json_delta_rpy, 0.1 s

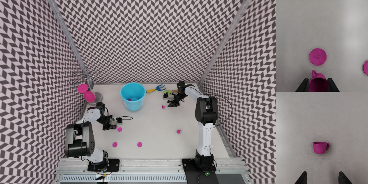R 446 -186 56, 3 51 -86, 100 -7 -1, 44. L 240 260 65, 0 -43 -90, -100 0 1, 26. Camera -102 65 887, 64 2 -77, 0 -100 -2

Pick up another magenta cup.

{"right": {"position": {"x": -1.4, "y": 4.0, "z": -5.3}, "grip": 0.48}, "left": {"position": {"x": 1.3, "y": -9.1, "z": -3.4}, "rotation": {"roll": 0.0, "pitch": -0.1, "yaw": -0.2}, "grip": 0.20}}
